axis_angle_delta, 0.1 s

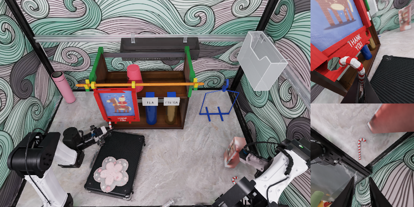R 100 -456 163, 3 -3 -100, 68 -73 5, 34. L 353 161 139, 57 -82 -6, -74 -47 -48, 10. Camera -127 -54 880, 65 0 -76, -1 -100 -1

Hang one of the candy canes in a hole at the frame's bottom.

right position: -0.5 0.6 -0.1; rotation: 0.79 0.61 -0.05 2.0; gripper: 3.3
left rotation: 0.00 -0.99 0.11 0.1; gripper: 0.0
